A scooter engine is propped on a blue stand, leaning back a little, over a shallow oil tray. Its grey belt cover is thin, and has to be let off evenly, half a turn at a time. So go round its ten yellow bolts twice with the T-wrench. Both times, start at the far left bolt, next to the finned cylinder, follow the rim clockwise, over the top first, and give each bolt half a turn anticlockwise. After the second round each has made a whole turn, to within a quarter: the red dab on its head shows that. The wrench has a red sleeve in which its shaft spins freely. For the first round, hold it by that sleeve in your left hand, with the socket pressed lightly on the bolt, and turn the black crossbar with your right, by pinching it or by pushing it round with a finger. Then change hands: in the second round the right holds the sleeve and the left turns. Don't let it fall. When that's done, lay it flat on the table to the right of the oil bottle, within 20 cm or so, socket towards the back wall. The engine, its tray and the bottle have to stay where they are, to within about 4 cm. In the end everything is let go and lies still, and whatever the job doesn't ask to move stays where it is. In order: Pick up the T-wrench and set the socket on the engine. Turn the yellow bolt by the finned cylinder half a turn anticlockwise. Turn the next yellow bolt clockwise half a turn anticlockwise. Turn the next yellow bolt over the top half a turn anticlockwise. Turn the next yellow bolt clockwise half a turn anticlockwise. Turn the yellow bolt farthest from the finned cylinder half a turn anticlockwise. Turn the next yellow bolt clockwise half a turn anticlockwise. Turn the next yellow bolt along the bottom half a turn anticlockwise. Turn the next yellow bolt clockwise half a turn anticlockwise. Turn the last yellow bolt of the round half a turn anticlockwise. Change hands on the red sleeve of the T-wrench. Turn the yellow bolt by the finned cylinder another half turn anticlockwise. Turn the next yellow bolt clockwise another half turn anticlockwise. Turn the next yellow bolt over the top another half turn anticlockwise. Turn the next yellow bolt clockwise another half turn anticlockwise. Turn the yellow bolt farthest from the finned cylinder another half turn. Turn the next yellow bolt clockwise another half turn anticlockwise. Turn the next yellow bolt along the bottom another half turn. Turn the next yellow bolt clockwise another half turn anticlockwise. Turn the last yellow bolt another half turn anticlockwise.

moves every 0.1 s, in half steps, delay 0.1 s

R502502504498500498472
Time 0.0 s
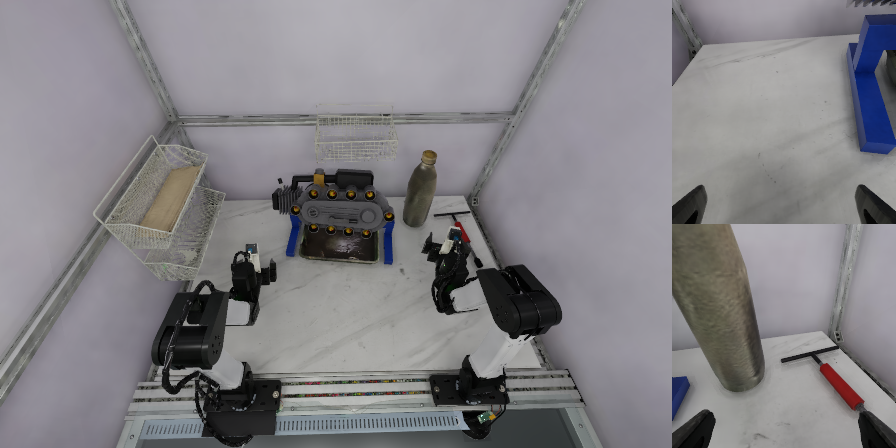C550 R594684393527508596596497474093 L435700378487541590599510509093

R505504510494500499472
R512508521488500495486
R517508533483500492500
R528504546477502488500
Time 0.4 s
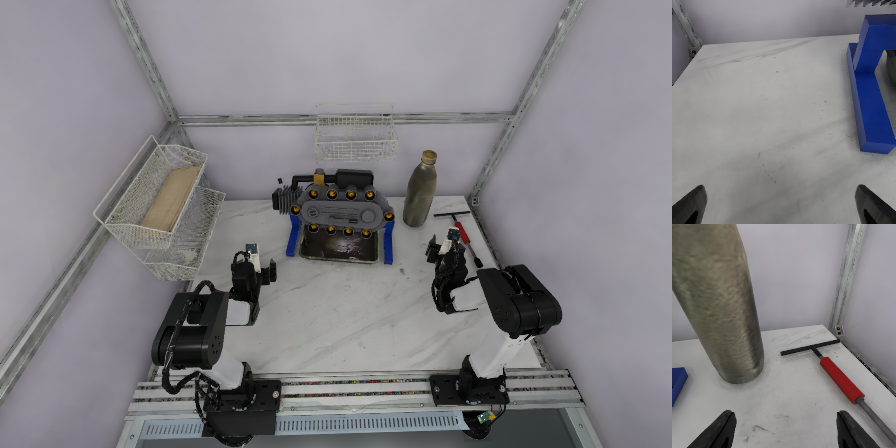C550 R594687394526513596596494475065 L435700378487541590599510509093

R535508549469502487500
R541516550459500486500
R545520550451498486500
R548524546445494489500
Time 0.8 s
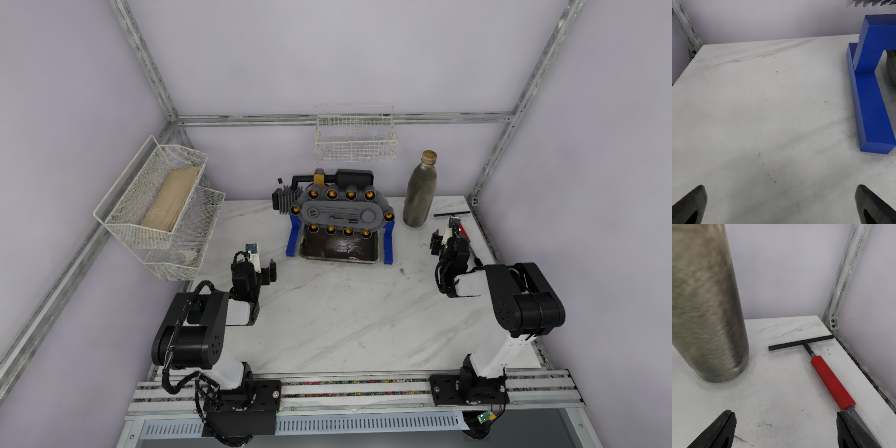C550 R601689403529528592595483475065 L435700378487541590599510509093

R550526542439490492500
R549536534431486496500
R547548528426484501500
R544562520422480507500
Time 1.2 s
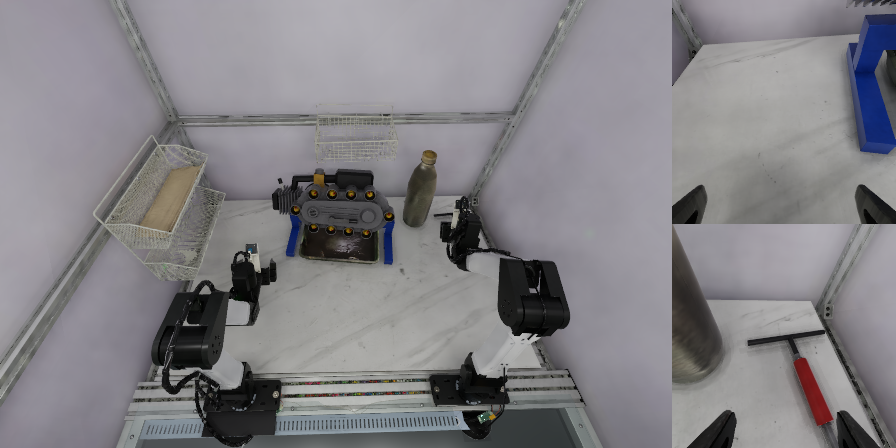C550 R611687412528548583595475482065 L435700378487541590599510509093

R541570508419480512500
R538564499425478517500
R532554495430478523500
R527548487438478526500
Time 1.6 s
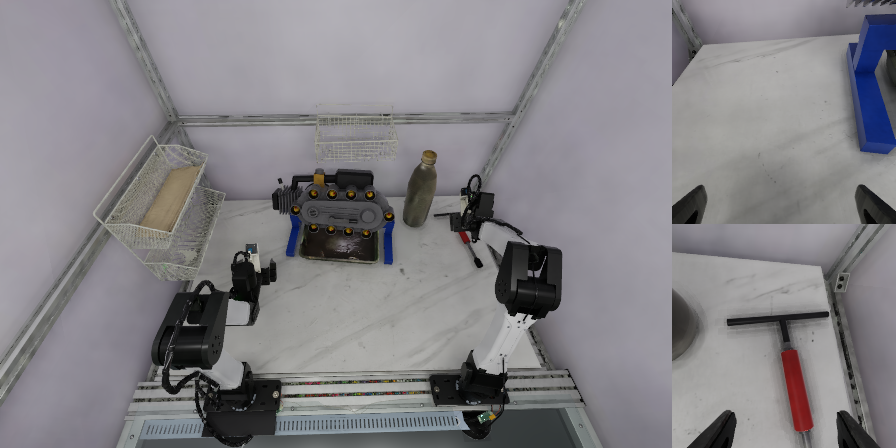C550 R620693418519573565597477497065 L435700378487541590599510509093

R525542484444480527500
R518538476452482526500
R514534475458484526500
R507528471464486523500
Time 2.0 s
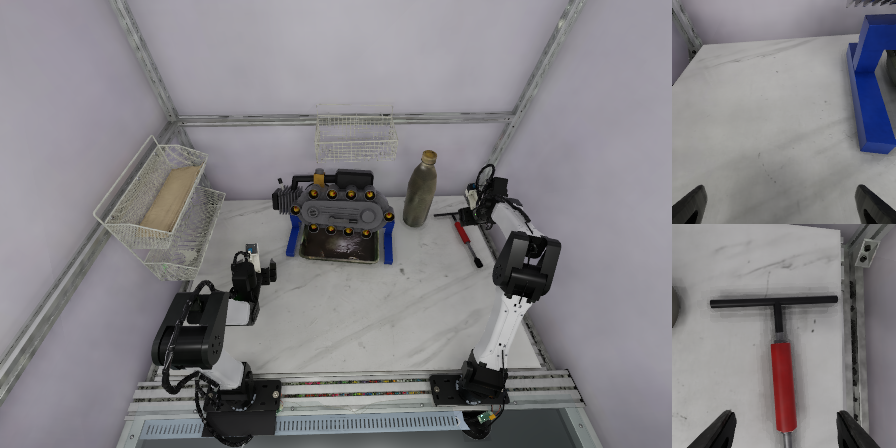C550 R627696420509585552599486506065 L435700378487541590599510509093

R505524471470488523500
R499520472476490518500
R496516474481492516500
R492512477485494511500
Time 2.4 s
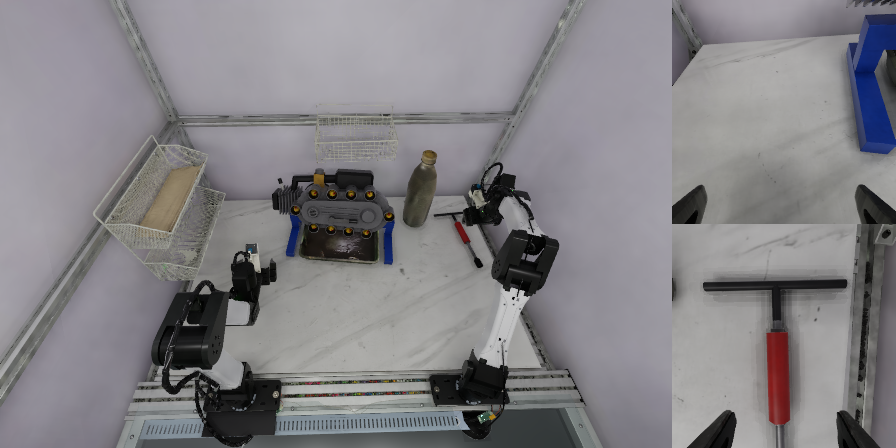C550 R630698419499591542599495512065 L435700378487541590599510509093

R490508481489494509500
R493504487493496507500
R495504488495498507500
R497504490495498507500
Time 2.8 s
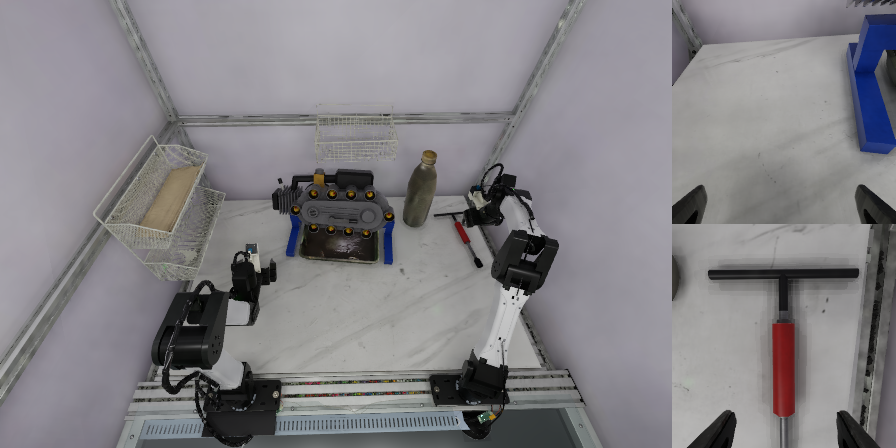C550 R629698418497592539599498514065 L435700378487541590599510509093

R497504494496498504500
R500504496
R498502496
hold
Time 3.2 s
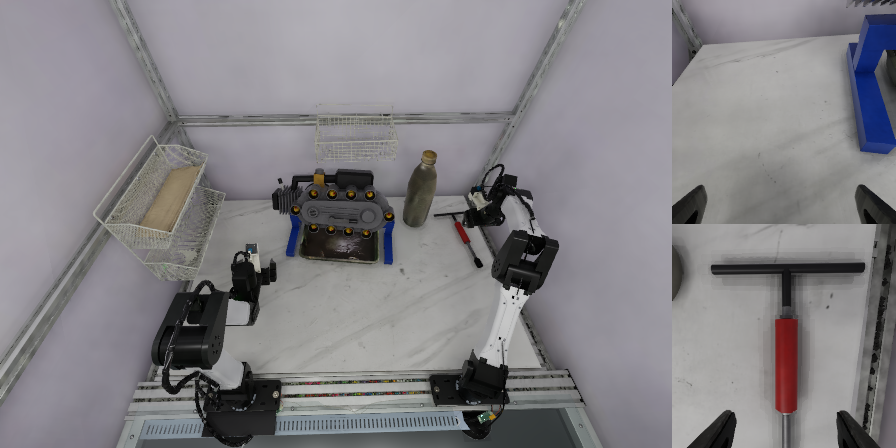C550 R628699417495593538599500514065 L435700378487541590599510509093

hold
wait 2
R499526516
R499550528
R497556534
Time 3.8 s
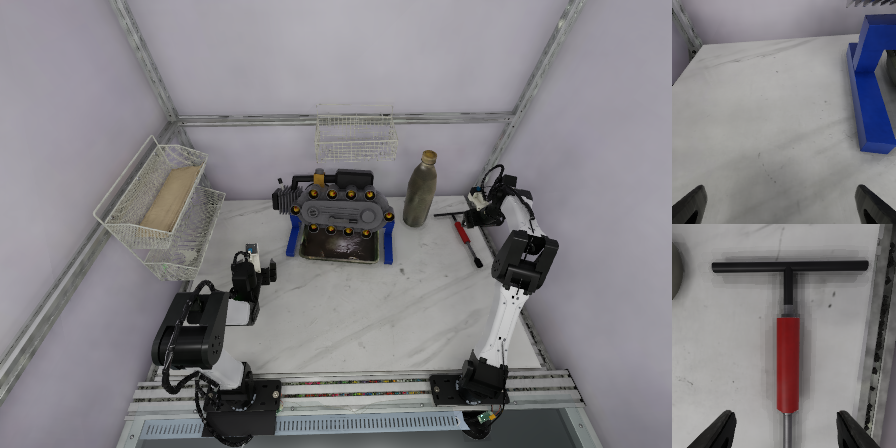C550 R629701417494593537599500514065 L435700378487541590599510509093

R497554536
R498538538
R496522543506502497500
R496518539506502497500
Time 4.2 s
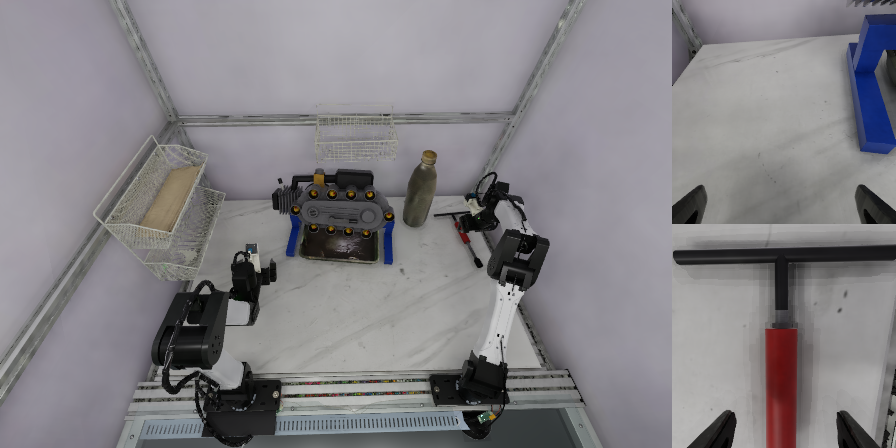C550 R629711421494593535599501515065 L435700378487541590599510509093

R494510527
R495512514
R495510514
R496512518
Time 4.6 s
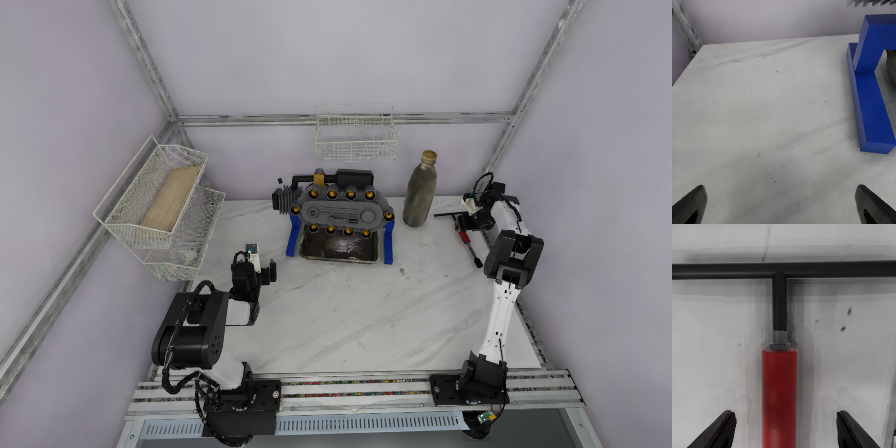C550 R629713423493593535599501515065 L435700378487541590599510509093

R496516518
R496516518
R496512518
R496508518
